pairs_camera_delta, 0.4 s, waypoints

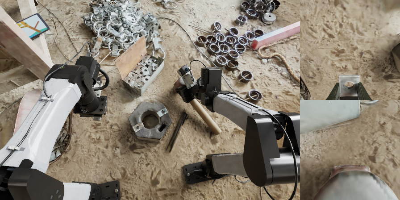R 146 -56 730, -42 -22 88, 81 -53 26, 43. L -201 53 594, -6 45 89, 100 3 5, 26. Camera 682, 0 -41 -91

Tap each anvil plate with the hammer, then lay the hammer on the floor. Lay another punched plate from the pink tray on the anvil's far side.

R: position x=+0 y=+0 z=+0 rotation rx=+0.0 ry=-0.1 rz=-0.1 grip=-43 | L: position x=+57 y=-22 z=+4 rotation rx=+1.1 ry=+2.0 rz=+1.3 grip=-5
